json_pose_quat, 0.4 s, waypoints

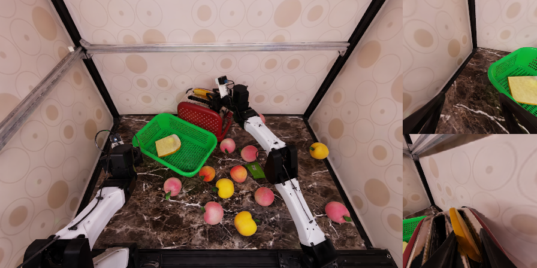R 683 9 230, 75 65 -10, 66 -76 -1, 38. L 360 389 177, 77 48 -42, 47 -87 -13, 91. Camera -54 62 800, 64 0 -77, 0 -100 0
{"right": {"position": [0.683, 0.009, 0.230], "rotation": [0.237, -0.697, -0.257, -0.626], "gripper": 0.038}, "left": {"position": [0.360, 0.389, 0.177], "rotation": [0.187, -0.824, -0.172, -0.506], "gripper": 0.091}}

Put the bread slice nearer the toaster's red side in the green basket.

{"right": {"position": [0.683, 0.008, 0.227], "rotation": [0.238, -0.699, -0.256, -0.623], "gripper": 0.021}}
